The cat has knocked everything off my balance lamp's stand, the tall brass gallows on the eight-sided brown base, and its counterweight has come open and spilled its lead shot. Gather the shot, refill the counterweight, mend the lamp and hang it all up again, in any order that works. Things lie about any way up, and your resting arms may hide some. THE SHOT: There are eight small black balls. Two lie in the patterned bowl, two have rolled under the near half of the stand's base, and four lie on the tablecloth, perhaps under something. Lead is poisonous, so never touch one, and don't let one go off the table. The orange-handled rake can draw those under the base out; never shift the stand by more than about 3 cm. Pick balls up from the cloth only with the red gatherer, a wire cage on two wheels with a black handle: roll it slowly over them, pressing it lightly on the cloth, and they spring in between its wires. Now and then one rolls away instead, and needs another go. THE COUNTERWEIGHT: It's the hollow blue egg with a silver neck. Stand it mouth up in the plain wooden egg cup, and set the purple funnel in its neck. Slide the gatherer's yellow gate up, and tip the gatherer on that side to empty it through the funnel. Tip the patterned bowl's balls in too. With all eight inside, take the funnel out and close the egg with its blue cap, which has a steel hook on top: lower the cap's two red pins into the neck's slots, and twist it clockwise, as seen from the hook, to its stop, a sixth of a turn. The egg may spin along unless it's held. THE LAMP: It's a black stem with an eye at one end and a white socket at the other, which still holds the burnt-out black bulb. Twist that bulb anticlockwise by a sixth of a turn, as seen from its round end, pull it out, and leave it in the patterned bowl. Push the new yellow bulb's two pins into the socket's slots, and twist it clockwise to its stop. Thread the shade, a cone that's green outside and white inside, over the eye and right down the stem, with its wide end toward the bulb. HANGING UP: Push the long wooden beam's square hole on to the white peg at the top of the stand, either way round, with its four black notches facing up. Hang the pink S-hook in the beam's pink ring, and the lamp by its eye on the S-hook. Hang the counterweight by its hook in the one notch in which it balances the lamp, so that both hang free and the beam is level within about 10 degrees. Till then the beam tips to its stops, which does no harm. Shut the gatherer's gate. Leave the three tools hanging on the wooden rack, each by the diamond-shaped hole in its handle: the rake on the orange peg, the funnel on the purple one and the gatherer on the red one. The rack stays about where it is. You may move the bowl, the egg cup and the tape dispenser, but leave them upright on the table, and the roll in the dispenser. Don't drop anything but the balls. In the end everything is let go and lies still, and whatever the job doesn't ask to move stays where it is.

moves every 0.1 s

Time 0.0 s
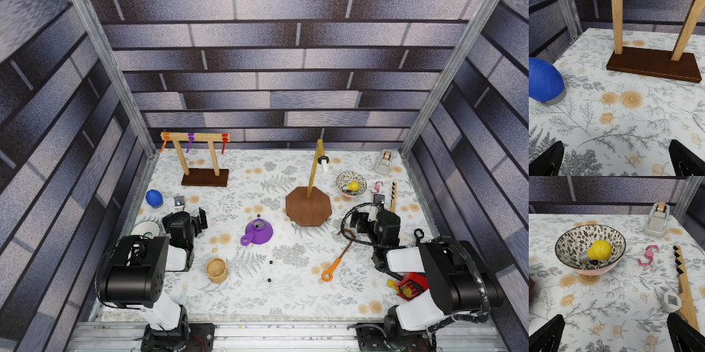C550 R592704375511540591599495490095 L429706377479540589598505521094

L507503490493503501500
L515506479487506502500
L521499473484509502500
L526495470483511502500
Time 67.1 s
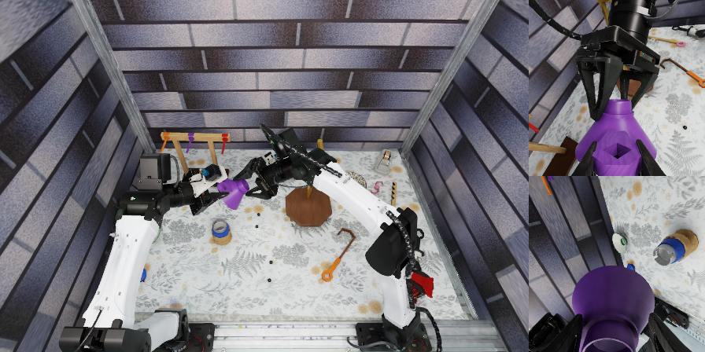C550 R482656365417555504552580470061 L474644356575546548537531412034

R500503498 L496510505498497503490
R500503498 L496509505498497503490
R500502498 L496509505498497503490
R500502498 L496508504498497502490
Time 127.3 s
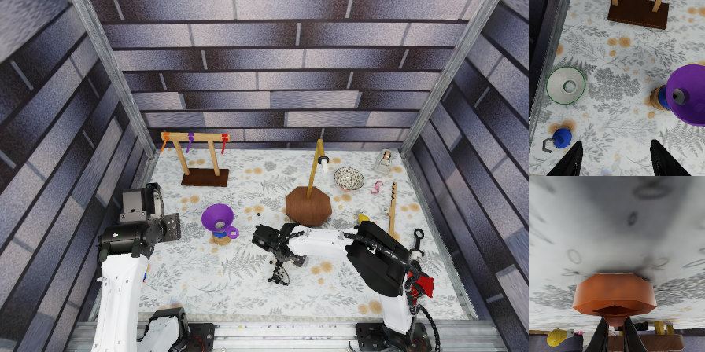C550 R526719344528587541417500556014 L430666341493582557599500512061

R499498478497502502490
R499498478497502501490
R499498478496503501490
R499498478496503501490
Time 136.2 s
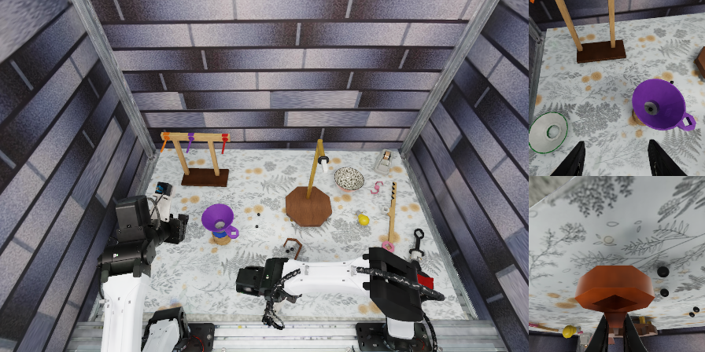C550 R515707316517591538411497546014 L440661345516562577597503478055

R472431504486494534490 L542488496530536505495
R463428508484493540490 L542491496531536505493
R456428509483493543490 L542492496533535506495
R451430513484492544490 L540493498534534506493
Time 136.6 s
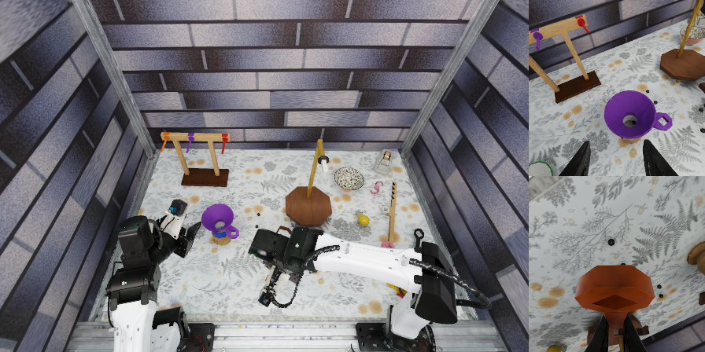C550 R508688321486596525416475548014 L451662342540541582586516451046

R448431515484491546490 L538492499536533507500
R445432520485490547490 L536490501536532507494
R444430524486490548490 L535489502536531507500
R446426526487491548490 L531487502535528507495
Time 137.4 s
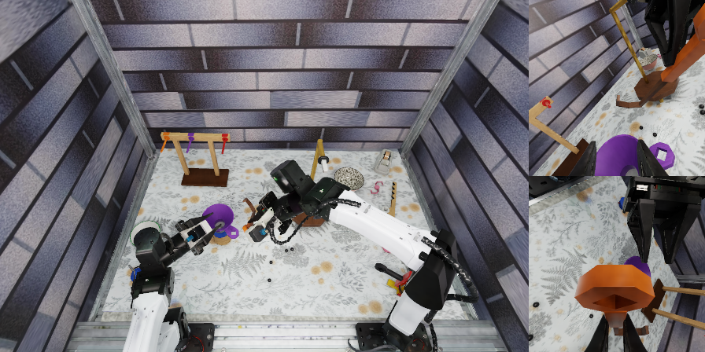C550 R489662340426567501447440560014 L466665345574506567554553435037

R480455507496494525490 L517487500528517505500
R484463502499495519490 L516492501522513504500
R487468501501495515490 L516494501517510503500
R490473501502496512490 L517493502512507502500
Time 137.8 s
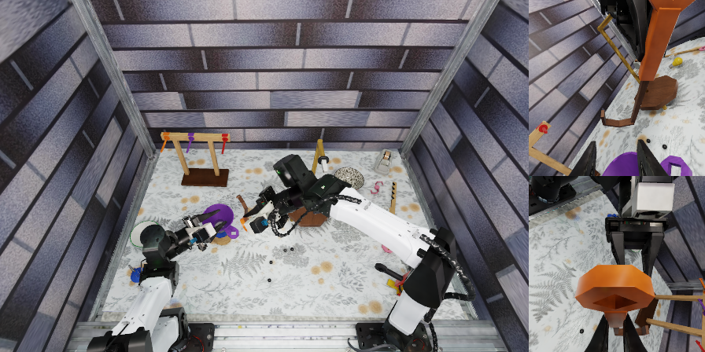C550 R486658340420559497452438562014 L470666348582499558545563437037

R491475502503497511490 L518491503510504502500
R492476502503497510490 L513492503507502501500
R492476503503497510490 L506493504505500501500
R494479502503498509490 L500493505504498501500
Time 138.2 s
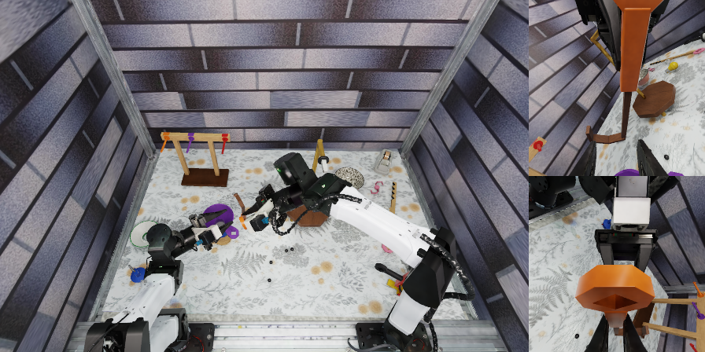C550 R485655341417555496454435561014 L474665347584497554542566438037

R495485502503499507490 L500494504503498500500
R497492500502499504490 L500494503503499500500
R500496499 L500494503
R501499499 L500496502
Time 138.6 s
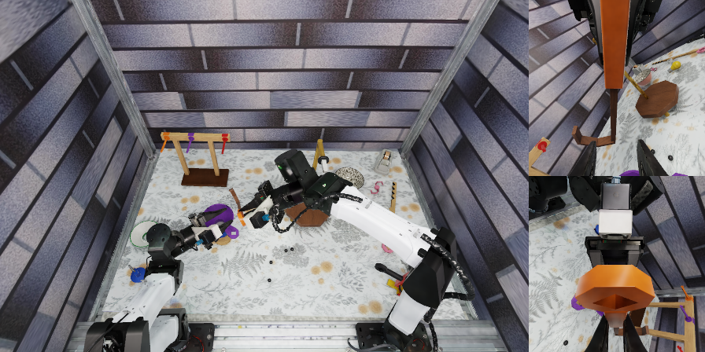C550 R484652341414551496457432559014 L474664348584496555542568440037

R502500499 L500497502
R502500499
R502501499
R502501499
R502501499
R502501499
R502501499
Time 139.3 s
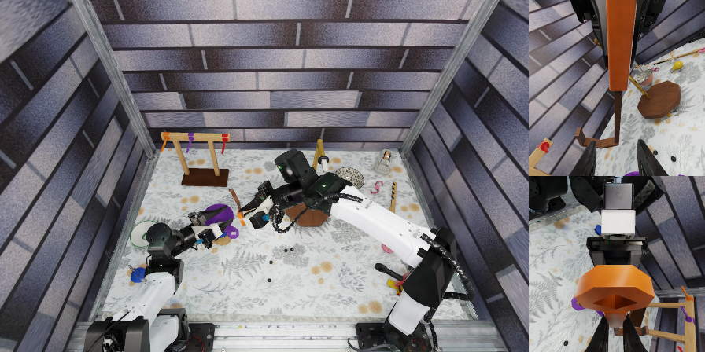C550 R484652341414551495456432559014 L474664348584496555542568441037

R502500499
R502499500
hold
hold
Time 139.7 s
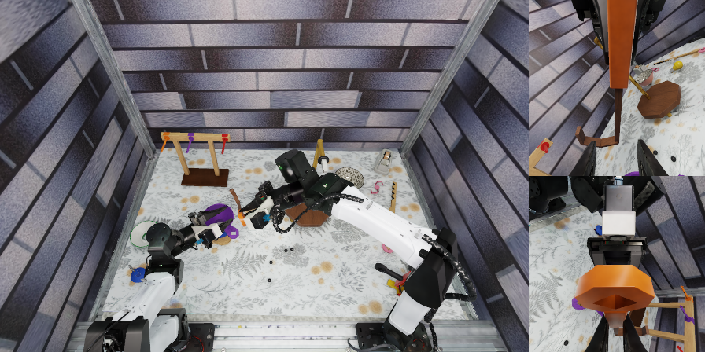C550 R484652341414551495457432559014 L474664348584496555542568441037

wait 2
L505500506500498501500
L510501512499496501500
L515501516499496501500
L516502519499496501500
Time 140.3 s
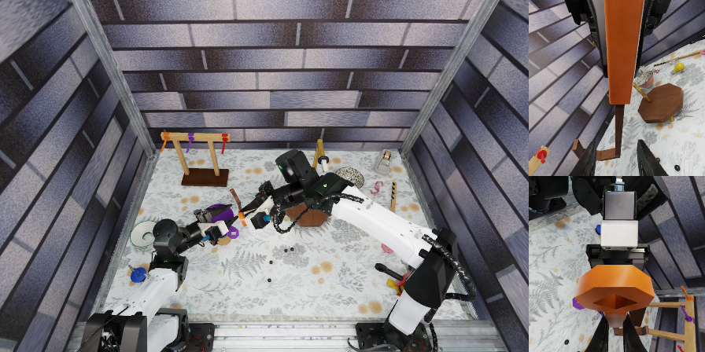C550 R484652341414551495456432559014 L479663351584496554542569441037

L513503516499496501500
L511501512500497501500
L505500507
L501500505
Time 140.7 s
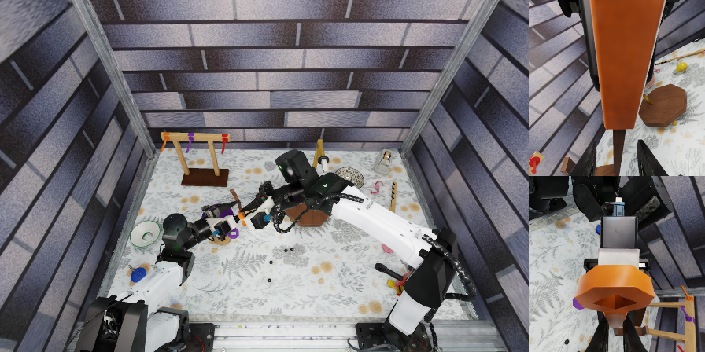C550 R484652341414551495456432559014 L483664354583497555542569440037

L498501503501498500495
L499500502501499500495
L499500502501499500492
L500500501501499500494
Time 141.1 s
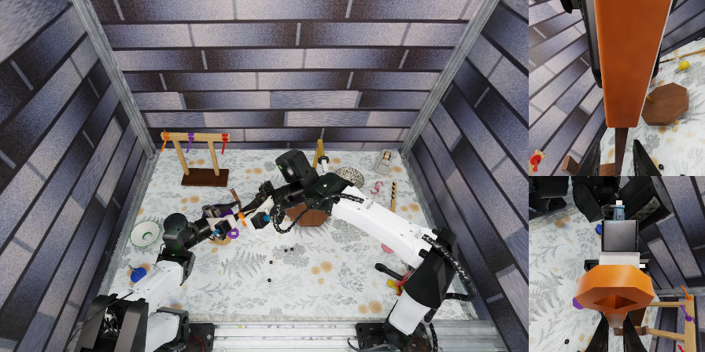C550 R484652341414551496456432559014 L483664354583497556543569441028

L500500501500500500492
L500500501500500500495
L501500500500500501493
L501500500500500500495
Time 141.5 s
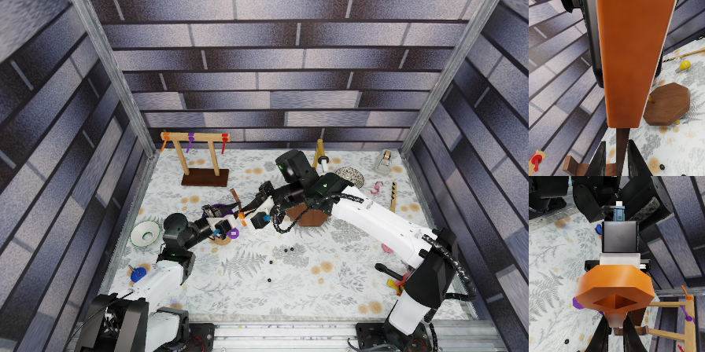C550 R484652341414551496456432559014 L483664355583497556543569441019

L501500500500500500480
L500501500499500500482
L500501500499500500494
L500501500499500500494
L500501500499500500494
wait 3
R500500499499500499522
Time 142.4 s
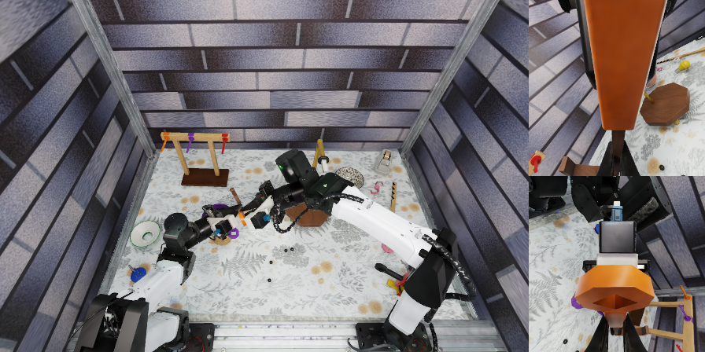C550 R484652341414551496457432559016 L483664354583497556542569441006

R500500499499500499522
R500500499499500500518
R498498501
R497497501 L499498500
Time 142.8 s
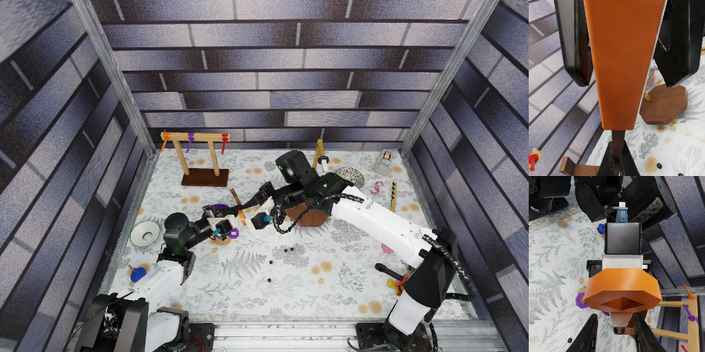C550 R485653341415552495456433560035 L483665354583498556542568440006

R497497501 L499497500
R498497501 L500498500
R498497501 L500498499
R498497501 L500498499
R498498500 L500498500
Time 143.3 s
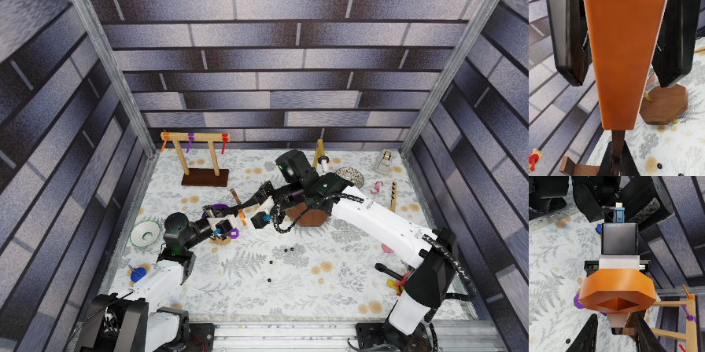C550 R484652341414552496456433560035 L483664354583498556542568440006

L500498500
hold
hold
hold
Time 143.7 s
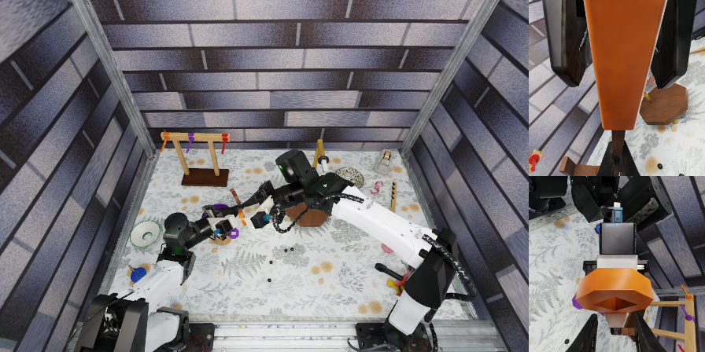C550 R484652341414551496457432559035 L483664354583498556542568440006

R512493498 L490496505496498498494
R524486496500499499500 L481493510491495497494
R538484497497503497500 L462491520486488494494
R548485497493507496500 L448492528482483492494
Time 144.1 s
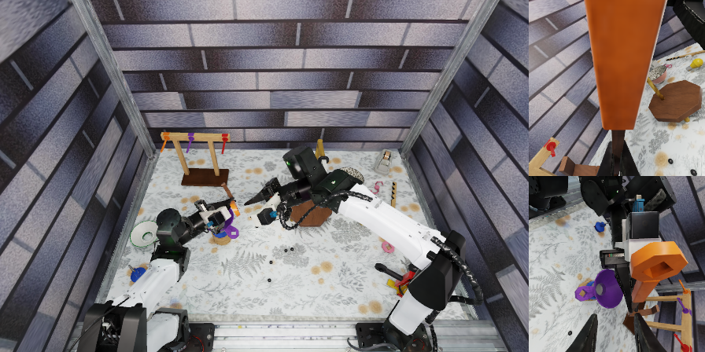C550 R490649342414552498458433561035 L475659359577497564550565443006

R558491501488518494500 L438508537478479490494
R564500506484527491500 L435522541475478488494
R569511509480533490500 L436534542476478487494
R570516513478536490500 L437537540479478486494
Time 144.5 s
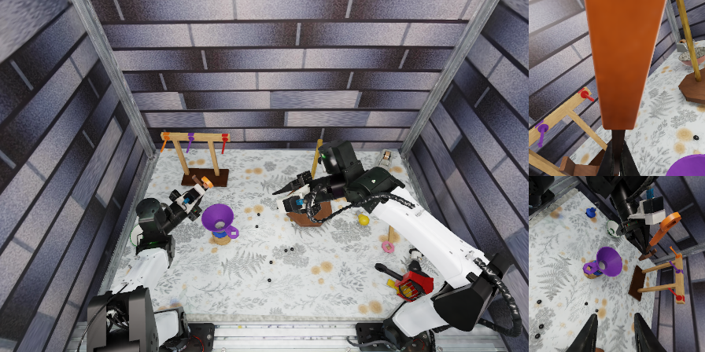C550 R509642345417554514474440576035 L454663373558504581570548447006

R569521515477538491500 L438538537482478486494
R568523516478538492500 L438537536485477487494
R567524515478538494500 L439538535488477487494
R568524515479538495500 L439540535489476487494
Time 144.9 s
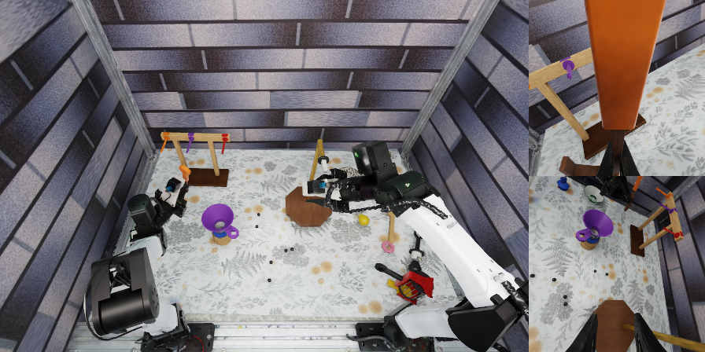C550 R530644351428561534504455589035 L434676384538514591587529459006

R568524514480539496500 L440543533489475486494
R567524513480539497500 L440544533489474486494
R566525512480539498500 L447538531490475487494
R566526511481539499500 L452534529490476487494
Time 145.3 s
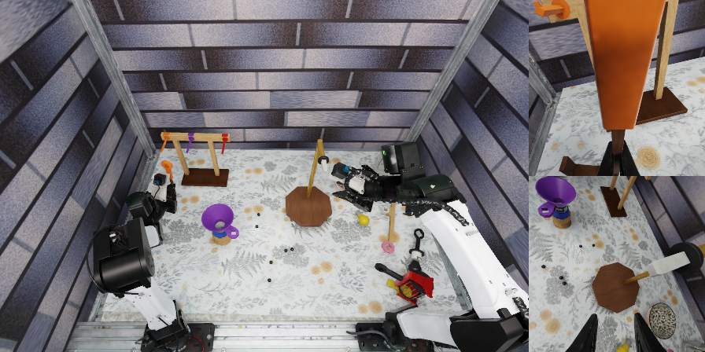C550 R551646357445567550540469586035 L417690395517522596597513480006

R567527509481539500500 L466523526493481491494
R567527507482539501500 L476518524494485493494
R566525504483539502500 L488514521495491495494
R566524501484539503500 L495512520496495497494
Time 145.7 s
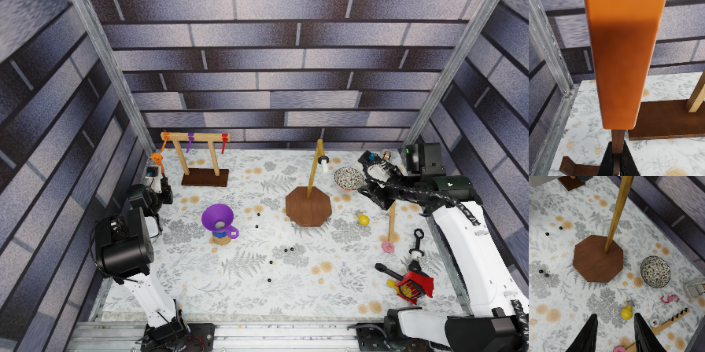C550 R571650361465573559572481567035 L409691404504524597600508494006

R565523498485539503500 L501513513496498498494
R565523495486539503500 L502514506496499498494
R563523492487539504500 L502516500496500498494
R563524490487540504500 L502516499496500498494
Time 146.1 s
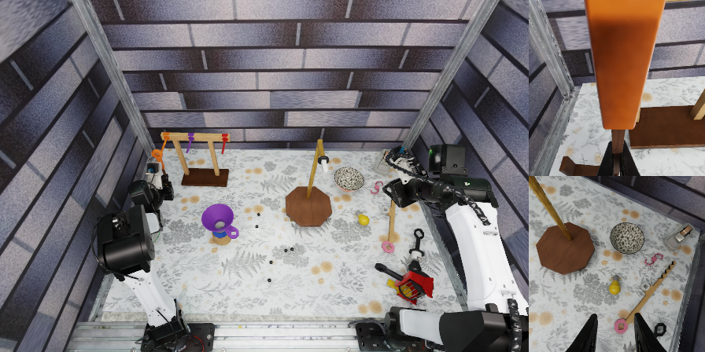C550 R591653362485577562593490534035 L409691406503523597600507495006

R562524487488540505500 L502515499496500498494
R561524485489541505500 L502515499496500498494
R558524482490541505500 L502512499497500499494
R556524479491540505500 L502509499
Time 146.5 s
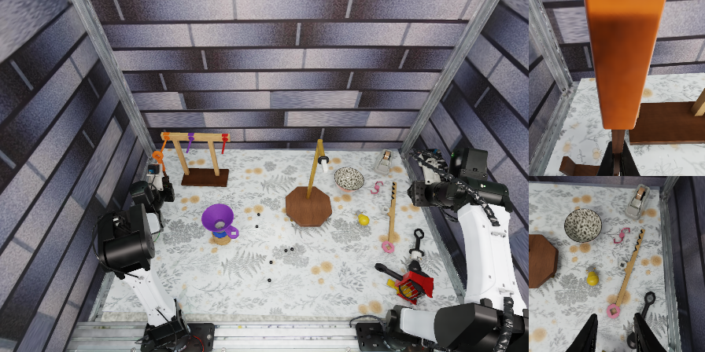C550 R610656358505580559600497495035 L409694406503526597600506495006

R549521479492536504500 L502504499
R542519479494533504500 L501502499
R530517482494524503500 L501502499
R522518484494518502500 L501502499
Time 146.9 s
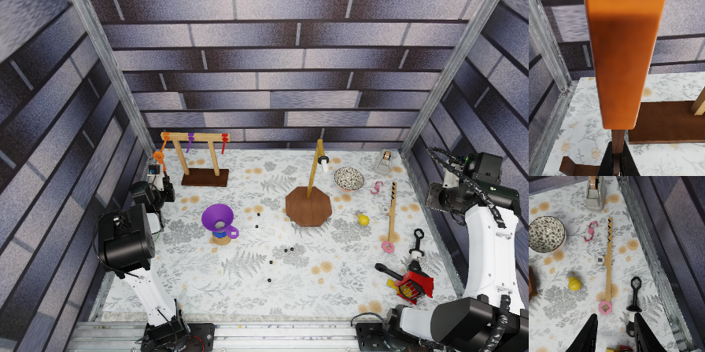C550 R621658354519582554594501466035 L409694406503526596600506495006

R514515488495511501500 L500502499
R508514491495507500500 L500502499
R506513492495504500500 L500502499
R505512493495503499500 L500502499
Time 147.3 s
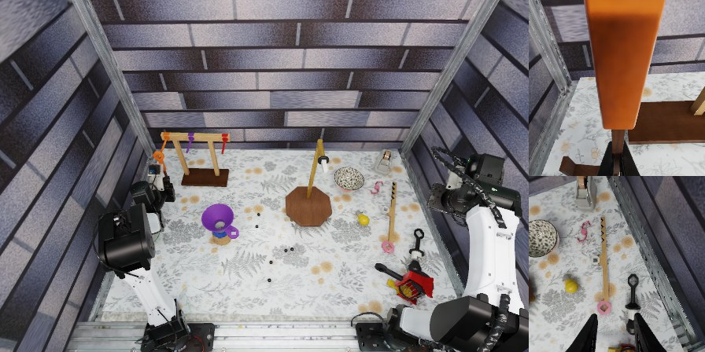C550 R623658353521582553592502460035 L409694406503526596600506495006

R504512493495502499500 L500502499
R504512493495502499500 L500502499
R504509494496502499500
R503505496497501499500
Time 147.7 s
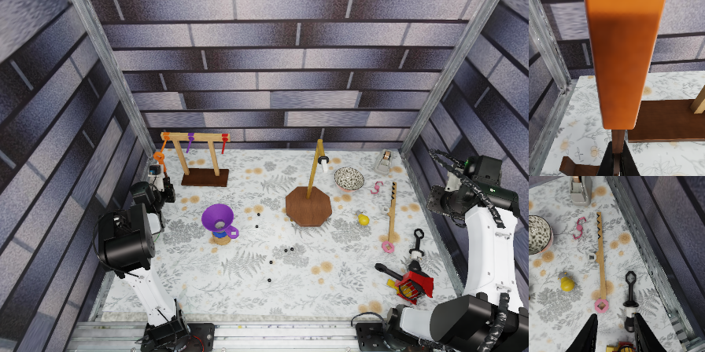C550 R623661352522584550591500459035 L409695406503527596600506495006

R502503498
R500503498
R500502499
R499502500
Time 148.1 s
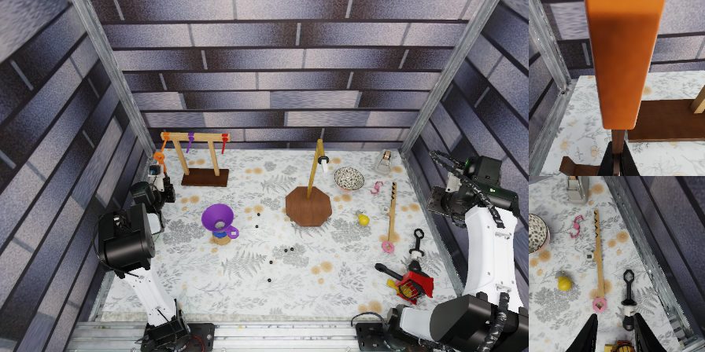C550 R624661351523584549591499458035 L409695406503527596600506495006

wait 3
L499500503
L499500506
L499500506500499500494
L499497509
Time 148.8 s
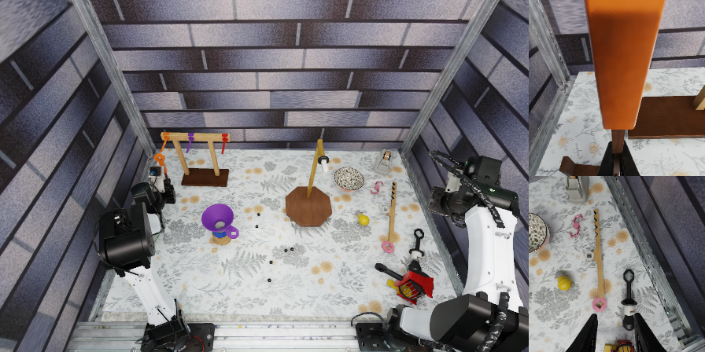C550 R624661351523584548591499458035 L409697406503528596600505495006

L499493511
L500492512
L500493511
L500494510
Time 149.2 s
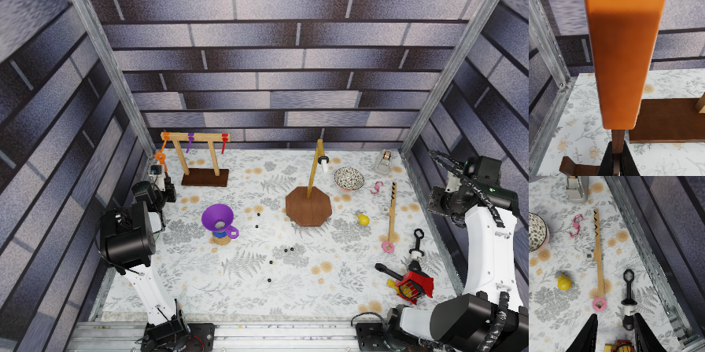C550 R624661351523585548591499458035 L409697408503528596600506496006

L500494509
L500493508
L500492507
L500492507
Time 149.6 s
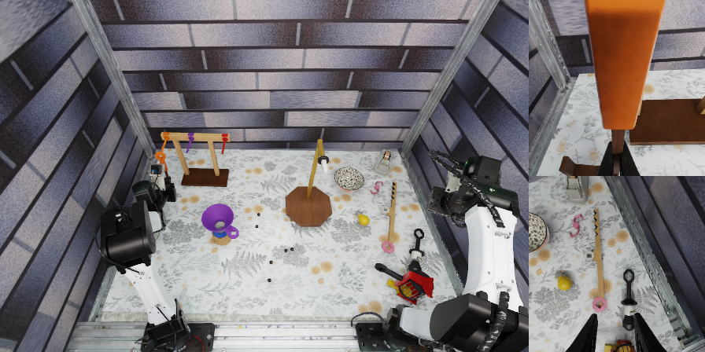C550 R624661351523585548591499458035 L409698409502528596600506496006

L500493506
L500493506
L500495504
L501498502
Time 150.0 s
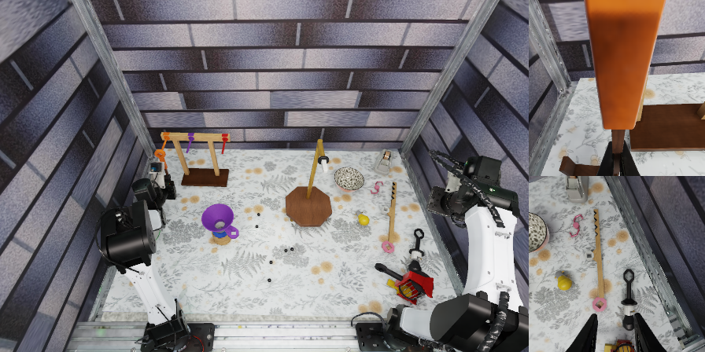C550 R624661351523585548591499458035 L409696410502526596600506496006

hold
hold
hold
hold
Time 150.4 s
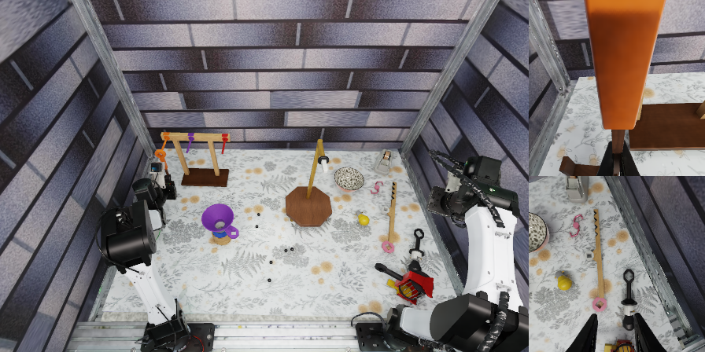C550 R624661351523585548591499458035 L409696410503527596600506496006

hold
L499499503
L499499505
L499499506
L500501505
L501502504
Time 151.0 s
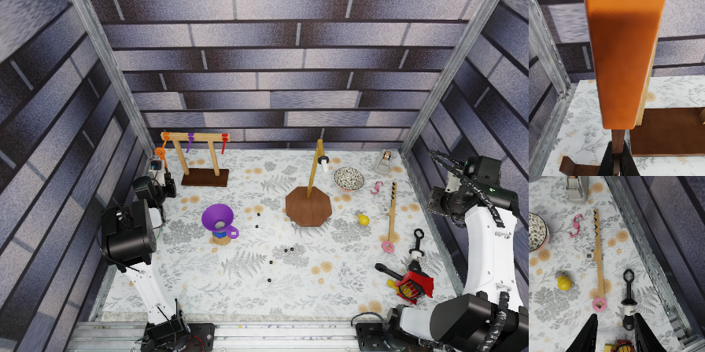C550 R624661351523585548591499458035 L409695412502526596600506496006

L501502503
L500502503
L500502502
L500502501
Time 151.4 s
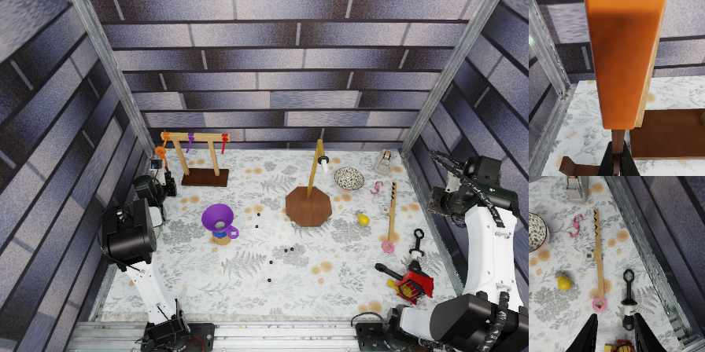C550 R624661351523585548591499458035 L409695413502526596600506496006

L500502500
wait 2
L500502503
L500502505
L501501508
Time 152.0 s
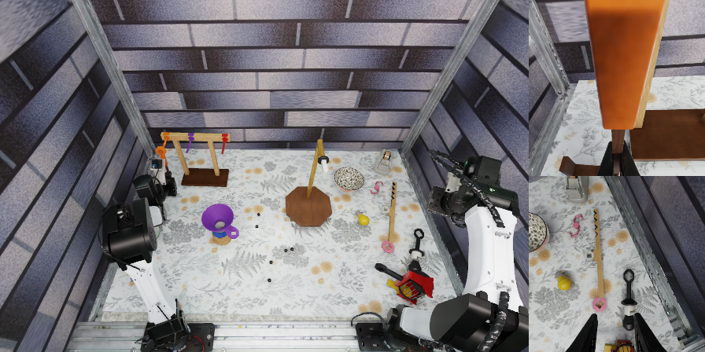C550 R624661351523585548591499458035 L409696414503527596600506496006

L501501508500499500494
L501500506
L500501506
L500501506
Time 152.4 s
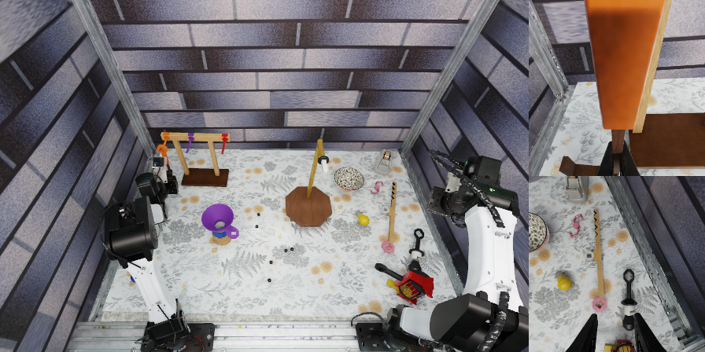C550 R624661351523585548591499458035 L409696416502527596600506496006

L500501506
L500504504
L500506502
L500506501
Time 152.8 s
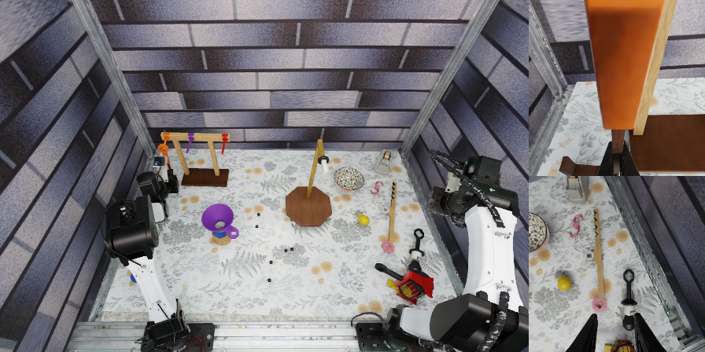C550 R624661351523585548591499458035 L409697417502528596600506496006

L500502500
L500498501502500500540
L500497500502500500540
L500497501502500500527
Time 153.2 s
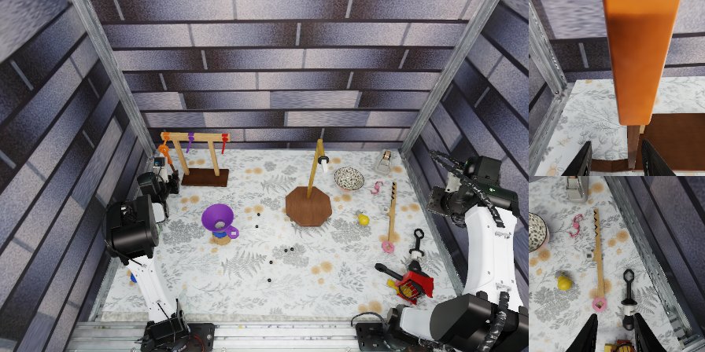C550 R624661351523585548591499458035 L409698417502528596600505497045

L500497500
hold
hold
hold
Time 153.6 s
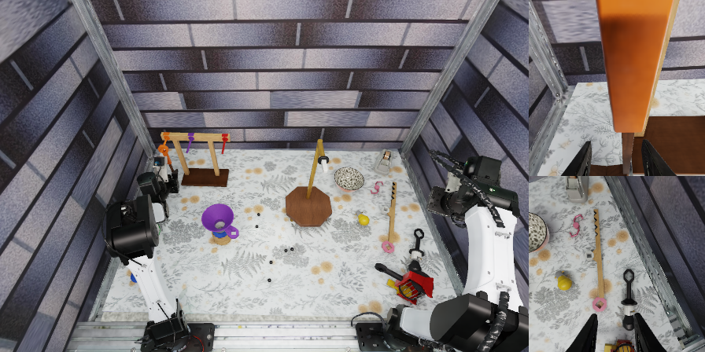C550 R624661351523585548591499458035 L409697418502526597600506497045

L500502499
L500503499
L500503499
L500503499
L500502499
L500502499
L500503499
L500502499
L500502499
L500502499
L500502499
L500502499
L500502499
hold
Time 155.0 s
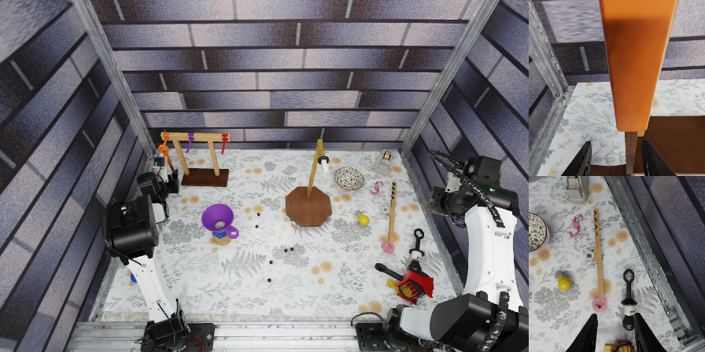C550 R624661351523585548591499458035 L409697418502526597600505497045

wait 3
L501496486500501500500
L501492472500502501500
L503484463500502500500
L504465464504502501500
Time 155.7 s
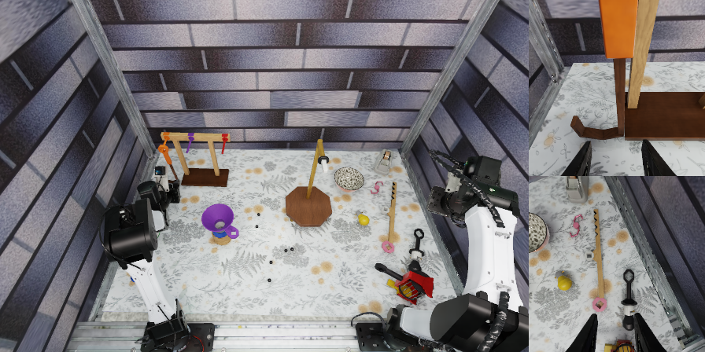C550 R624661351523584548591499458035 L411702408502532595600503497045

L514449473505502498500
L526447479503502495500
L539444480502503491500
L549444477501503489500
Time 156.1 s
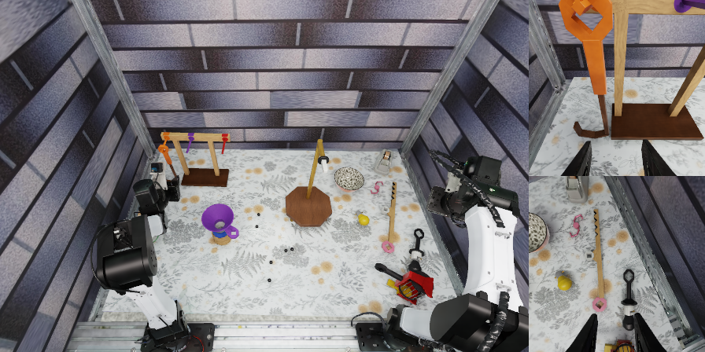C550 R624661351523584548591499458035 L418685401506528596600499495045

L554449471500503488500
L554454467499502487500
L554464464498502486500
L555471462498502485500
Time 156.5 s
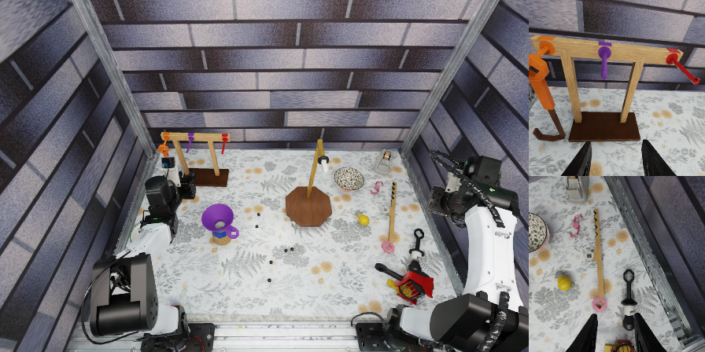C550 R624661351523584548591499458035 L438669391515524596598487487045

L557479461498502484500
L558482462498502483500
L559487463498502481500
L559490465499502480500
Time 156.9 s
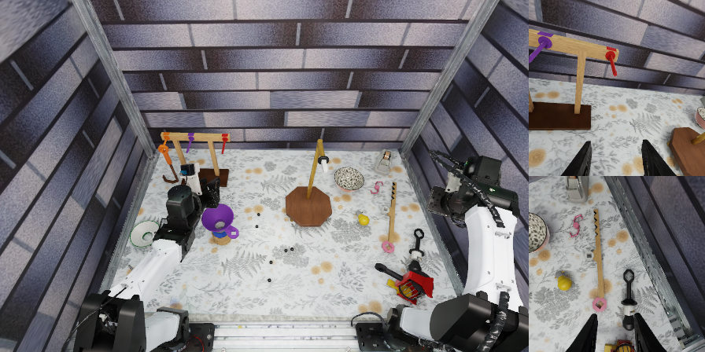C550 R624661351523584548591499458035 L461665379528522594593471479045

L559497468498502480500
L559501471498502479500
L559500472499502478500
L560498473500501477500
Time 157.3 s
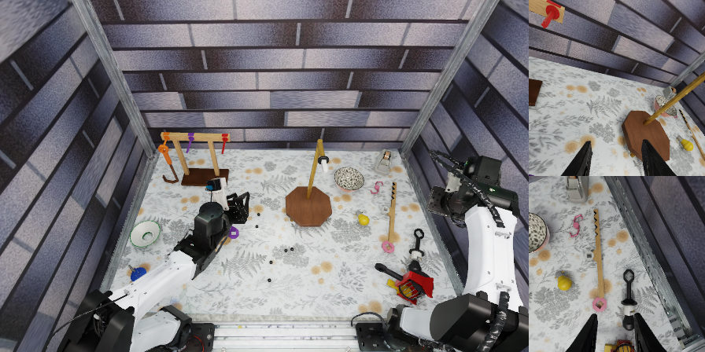C550 R624661351523584548591499458035 L485669367541522589584454473045

L559499473499501477500
L559499472499501476500
L557498470498501475500
L557497468498502474500
